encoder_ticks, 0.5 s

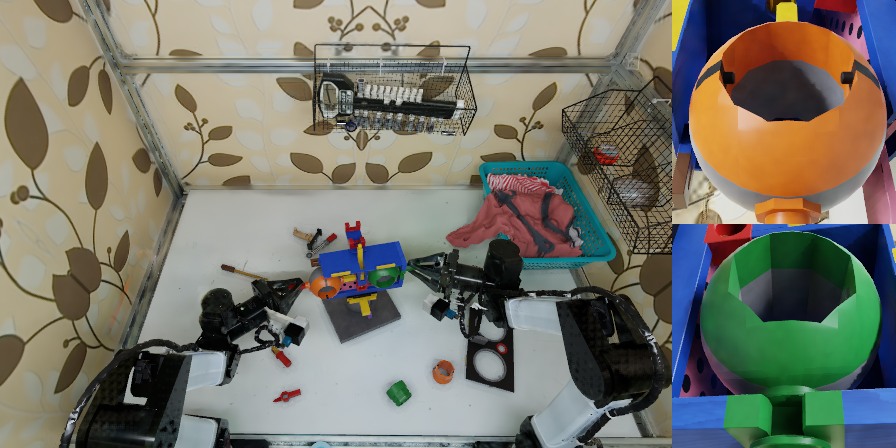R joints 8 97 38 45 -62 -95, 353 -103 160, 32 94 -10, 16 5 99, 16. L joints -5 80 13 58 44 87, 307 152 158, 63 -77 -9, -18 -3 -98, 10. Camera -120 54 893, 63 2 -78, 1 -100 -2
2144,3156,2478,2563,1345,962,16,1986,2961,2199,2712,2547,3035,10

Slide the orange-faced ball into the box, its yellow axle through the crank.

2144,3156,2478,2563,1345,962,13,1962,2977,2202,2739,2522,3025,0
